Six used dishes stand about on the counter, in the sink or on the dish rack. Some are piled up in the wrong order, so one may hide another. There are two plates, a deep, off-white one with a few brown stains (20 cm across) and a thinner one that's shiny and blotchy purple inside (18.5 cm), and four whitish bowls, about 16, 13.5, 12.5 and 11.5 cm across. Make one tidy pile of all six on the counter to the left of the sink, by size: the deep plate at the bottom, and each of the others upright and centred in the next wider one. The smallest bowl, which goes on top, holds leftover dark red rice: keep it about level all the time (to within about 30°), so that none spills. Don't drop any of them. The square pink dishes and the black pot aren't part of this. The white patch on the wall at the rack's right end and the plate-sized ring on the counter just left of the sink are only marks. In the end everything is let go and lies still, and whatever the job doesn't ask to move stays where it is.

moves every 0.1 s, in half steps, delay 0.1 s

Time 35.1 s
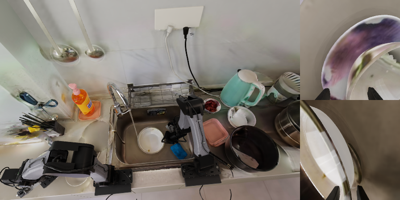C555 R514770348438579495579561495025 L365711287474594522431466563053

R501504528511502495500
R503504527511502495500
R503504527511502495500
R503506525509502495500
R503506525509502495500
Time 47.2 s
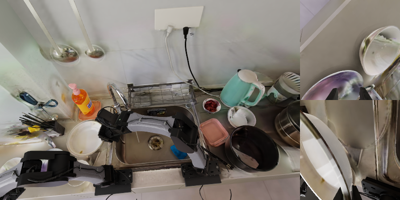C555 R431691323443582495581556485011 L338699272461587530429451551031

R439566553519508508490 L588496490531562524500
R444564552521508512490 L581496497529556524500
R446564550522508519490 L574502505530550522500
R452574547524508519490 L571514512530546516500
R456556545522508517490 L558518519527536507500
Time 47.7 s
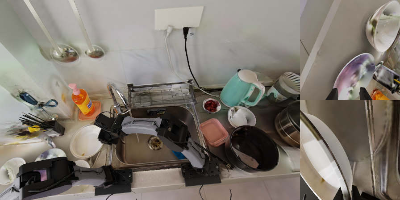C555 R428707324446584494584552484011 L349699264462578550454437563031

R458544546522508517490 L564526518529536507500
R456526547522508517490 L569524512533540514500
R456510547524506519490 L557514511529532511500
R458516546522506517490 L552520520529530511500
R465522544522506515490 L539514531527528513500
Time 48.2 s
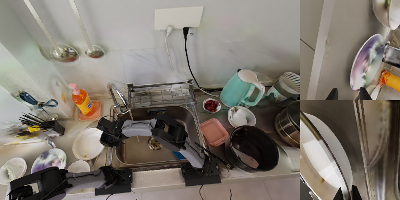C555 R427715324445584494583553484011 L359707262471571564470430564031

R467526542521506512490 L535512532527526513500
R469526541521506512490 L526510537525516507500
R469522541521506512490 L518504538522508503500
R467516540521506512490 L513498540520502500500
R467514540521506512490 L514502538518500498500
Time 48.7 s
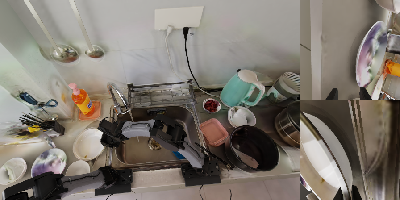C555 R427718324445583494583554485011 L361711264475566571483425564031

R469516541521506512490 L512506540518500498500
R471518539521506510490 L508506537516498500500
R473518539519506510490 L506506537516498498500
R473518539519506508490 L508504533516496498500
R475518539519508508490 L507500527516496498500
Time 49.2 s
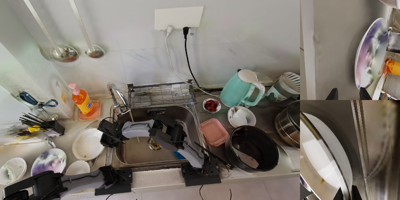C555 R426719325443582495582555485011 L361713267476565572485424564031

R476518537519506508490 L511498523517494496500
R476516537519506508490 L512496521517494496500
R478516538519508508490 L512494521517494496500
R478516538519508508490 L514494522517496496500
R478516538519508508490 L514494522517496496500
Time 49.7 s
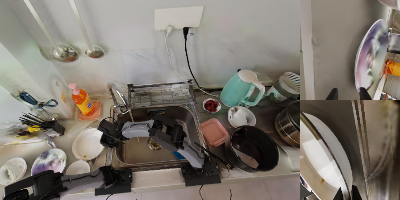C555 R426719325443582495582556485011 L361713268476565572485424564031

R477516540519508506490 L514494522517496494500
R477516540517508506490 L514494522517496494500
R477516540519508506490 L514494522517496494500
R477516540519508506490 L514494522517496496500
R477516540519508506490 L514494522517496496500
R479516540519508506490 L514496520515496494500
R479516540517508506490 L512496518513496495500
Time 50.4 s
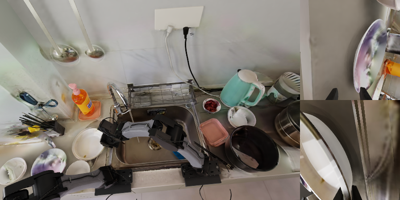C555 R425719325443582495581556485011 L361713268475564573485423562031

R482512536517508506490 L514496518513496493500
R484510534516508504490 L512496518513498495500
R484510532516508504490 L512496516511498495500
R484510532516508504490 L512496516511498495500
R484510532516508504490 L512496516511498495500
R484510534516508504490 L512496516511498495500
R484510534516508504490 L512496516511498495500
R486508531516506504490 L511496513511498495500
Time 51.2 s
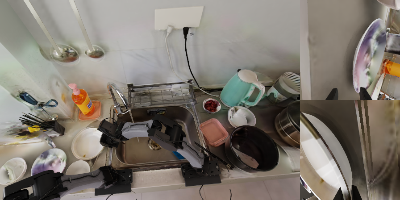C555 R424720326441581496581558486011 L361713269475563573484423561031

R489506527514506504490 L509494511509498495500
R489506527514506504490 L507496509506498497500
R489506527512506503490 L507496507504500496500
R489506527512506503490 L507498507504500496500
R489506525512506503490 L505496505
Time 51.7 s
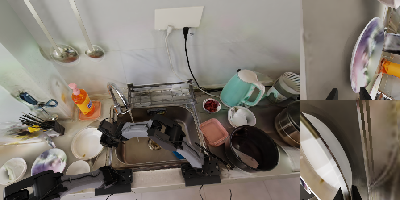C555 R424720326441581497580558487011 L361713270475561575484421559031

R489506525512506503490 L505496505
R489506525512506503490 L505496505
R489506525512506503490 L507496505
R489506525512506503490 L507498505
R491504523512506501490 L505498505
R496504518508506501490 L506498503
R498504514506504499490 L506498503
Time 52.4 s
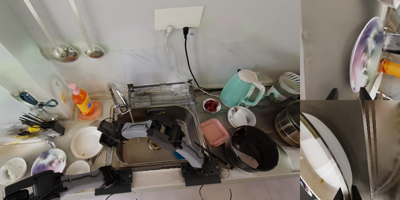C555 R423720327440580500579560487011 L362713270475561575483421559031

R499504510 L506498503
R501504508 L506498503
R501504508 L506498503
R501504508 L504498502
R501504508
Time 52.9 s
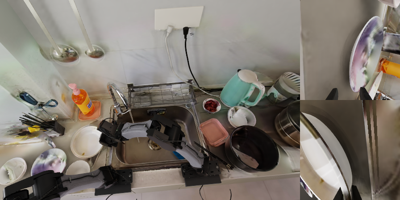C555 R423720328439580500579560487011 L362713270475561575483421558031

R501504508
R501504508
R501504508504502498520
R501504508504502498520
R501504506502502496516
R512512499499502492500
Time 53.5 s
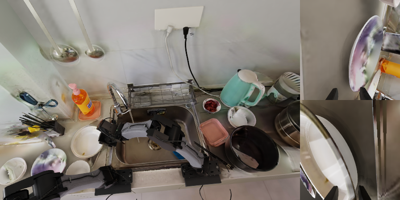C555 R421719329437577503577563488029 L362712271475561576482420558031

R514516498497502490500
R516516498497500490500
R531498496497500490500
R545478495497500490500
R571454494497502488536
R599430493497502488536
R615426497500502484519
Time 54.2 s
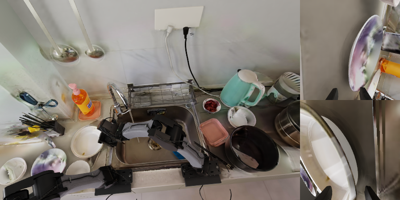C555 R423716329437577503577563489055 L362712271476560576483420558031

R621436500500504482500
R623464496499504476500
R634492493498504468500
R638502492498504466500
R640502494500504466500
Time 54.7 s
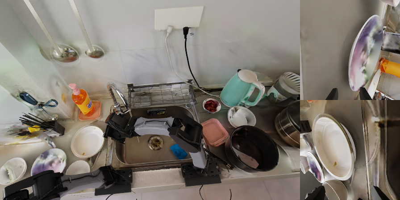C555 R437701330437577508576564490065 L362712271476560576483420558031

R641500498498502466500
R641500500498502466500
R643506500496502465500
R647512497494500463500
R648514495494498461500
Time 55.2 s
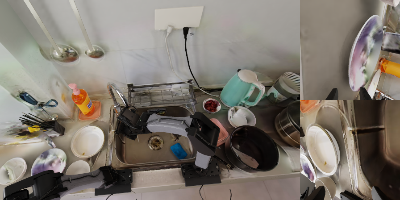C555 R455696334443582512581558491065 L362712271476560576483420558031

R646516493492498461500
R646518491490498461500
R648520489488496460500
R648520487488496460500
R649520483486496462500
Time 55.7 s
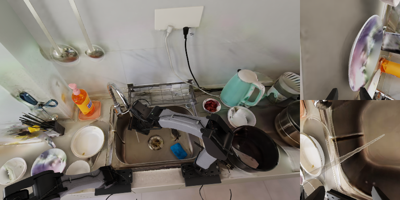C555 R472694339453587514587549491065 L362712271476560576483420558031

R647518479484494462500
R646518477482494462500
R644518474482492464500
R644518470480492463500
R641516466480492463500
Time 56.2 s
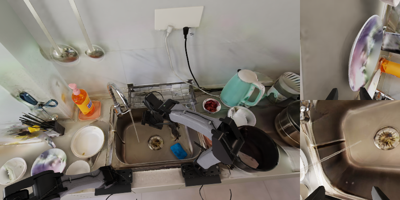C555 R491692346463592516592538491065 L362712271476560576483420558031

R639514462478492465500
R637512462478492465500
R637510462478492465500
R634508459478492465500
R630504459478492467500
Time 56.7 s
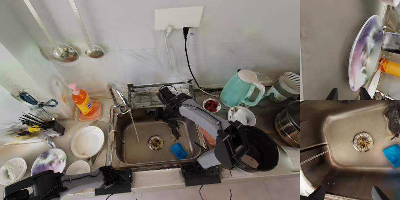C555 R510692351475596514596527491065 L362712271476560576483420558031

R625500460477492469500
R623494462479492469500
R621488464479492471500
R617486463481492472500
R615486461479492473500
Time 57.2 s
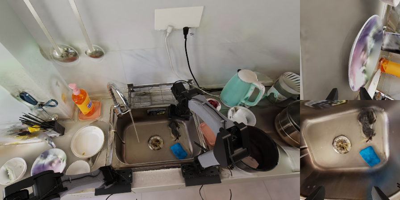C555 R530692355487598513599514491065 L362712271476560576483420558031

R612488459477492473500
R609486460477492473500
R607488460477492475500
R605492460473492475500
R604496458471492476500
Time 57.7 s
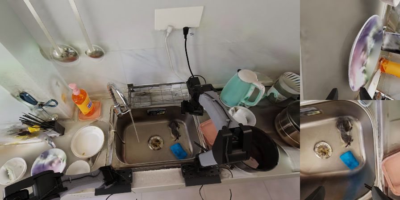C555 R550689360500599515600502491065 L362712271476560576483420558031

R599498459471492476500
R598498457470492478500
R595496459470492478500
R591496460470494480500
R589498460472494483500
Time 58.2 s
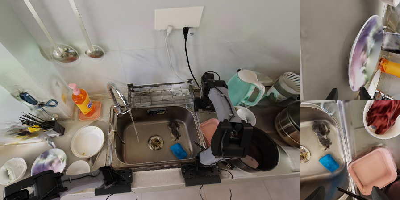C555 R569688364513598513599488492065 L362712271476560576483420558031

R589498462472494483500
R587498464474494483500
R586502470474494483500
R586506472476494485500
R585508476478496485500
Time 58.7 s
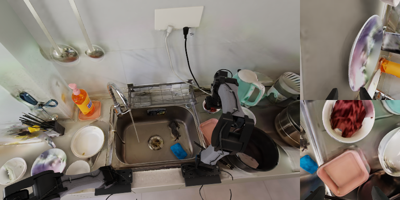C555 R587688365524597508597476494065 L362712271476560576483420558031

R581514477479496488500
R575518479481496488500
R549518476483496492500
R539524474482496496500
R529528473482498498500
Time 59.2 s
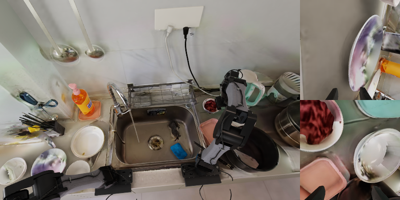C555 R603690368533594506594467496065 L362712271476560576483420558031

R528536469482500500500
R520540464482500502500
R509540461481500504500
R499544456481502506500
R493546453479502508500
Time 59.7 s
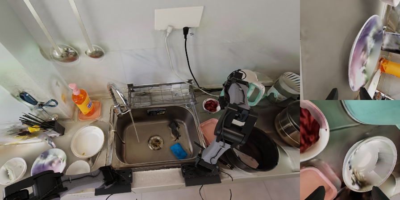C555 R610693370537593508593463497065 L362712271476560576483420558031

R494546451479502508500
R494544451479502508500
R494544451479504508500
R492540451479504508500
R490536450479504510500
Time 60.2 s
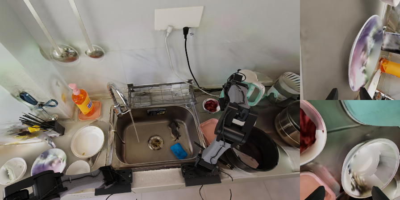C555 R611696371538592509593463497065 L362712271476560576483420558031

R486530448479504510500
R486528448479504510500
R484528448479502510500
R484528448477502509500
R482528448477504509500
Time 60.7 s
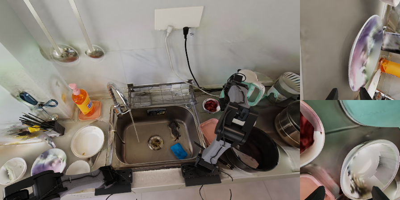C555 R612697371538592509593462497065 L362712271476560576483420558031

R482528448477504509500
R482526448477504509500
R482526448479504510500
R482526448479504510500
R482526448479504510500
R482526448479504510500
R482526448479504510500
R483522452479504510500
R487514460483502508500
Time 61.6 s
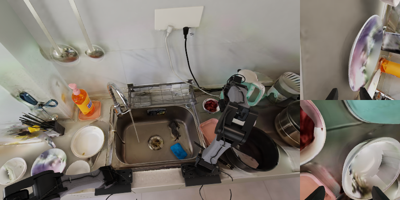C555 R611699369537593507593463498065 L362712271476560576483420558031

R488510468485502506500
R489508473487502507500
R489508473487502505500
R489508475489502505500
R491508477489502505500
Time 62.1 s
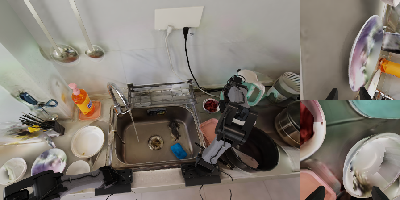C555 R611699367537593504593463498065 L362712271476560576483420558031

R489508477489502505500
R491506477489502505500
R491506477489502505500
R490506479489502505500
R491506477489502505500
R488506479489502505500
R488506479489502505500
R488506479491502507500
R488508479491502507500
R495520477491502505500 L497508512
R499532478494502503500 L493516521
R501540478494502503500 L489522529
R506538487 L482520530498498502500
R504524496 L480512516
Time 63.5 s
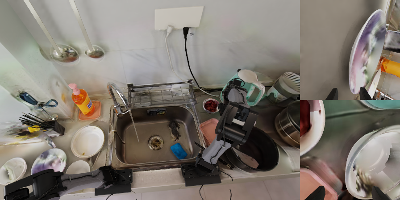C555 R611704364536593501593464498065 L363715274478560577481420557031

R506522499 L479510512498496504500
R504522496 L477506509495496505500
R503524492 L480508514497498506500
R503524492 L482506516
R503524492 L481504512497498506500
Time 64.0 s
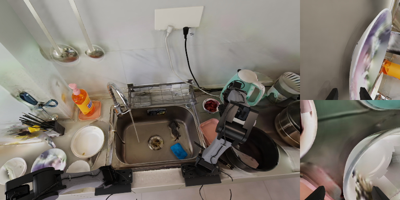C555 R613707365536593502593464497065 L362718278478561576480421558031

R503524494 L481504512497498506500
R501522492 L481504510497498506500
R497516494 L483500506497498506500
R495512493 L484498502497498508500
R495508493 L486496500497498506500
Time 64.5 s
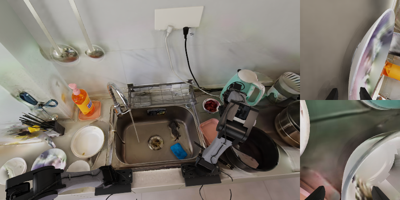C555 R614710365537593502593463497065 L361720280478561576479421558031

R493508491496498504500 L486494500497498506500
R493508491496498504500 L486494500497500506500
R493510489496498504500 L486494500497500508500
R493508491496498504500 L486494500497500508500
R493506491496498504500 L486494500497500508500
